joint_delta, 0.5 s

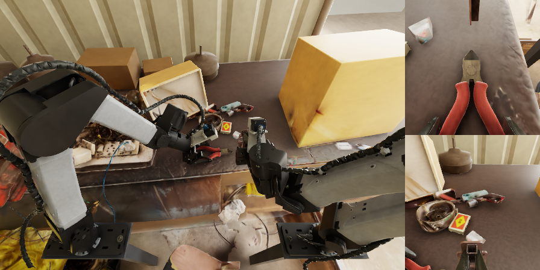R joints 56 83 12 51 49 14, 271 -132 112, 97 10 -22, 11 -99 3, 8. L joints -36 111 48 13 36 35, 274 -13 13, 7 -78 -62, -100 -10 1, 63. Camera -79 4 557, 62 0 -78, 0 -100 0

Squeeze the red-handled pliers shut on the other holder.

R421300621051401581492 L501501503496501500525
